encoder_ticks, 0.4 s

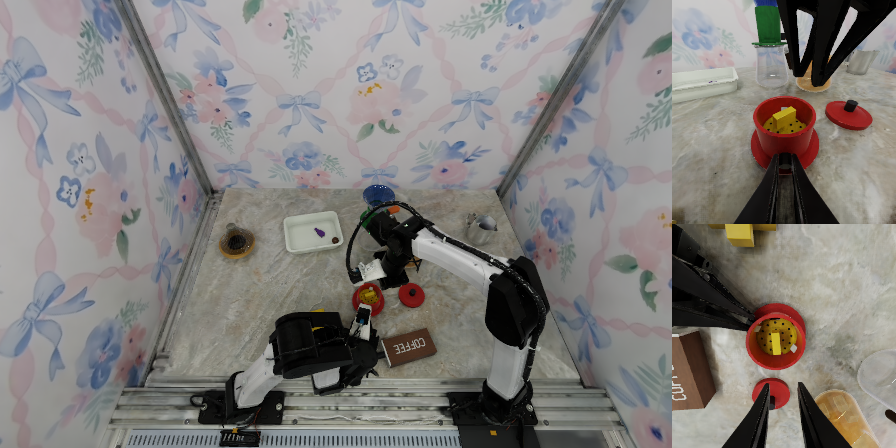R joints 38 111 92 -65 -5 -67, 296 -54 98, 1 13 -99, 96 26 5, 29. L joints -75 123 29 75 -57 -17, 229 -5 30, 94 -27 -21, -27 -96 1, 13. Camera -120 83 879, 63 0 -78, 0 -100 1
2480,3310,3092,1311,1989,1282,29,1199,3446,2377,2903,1397,1860,13

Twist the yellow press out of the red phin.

2542,3368,3185,1234,2035,1324,28,1201,3443,2377,2884,1400,1860,0
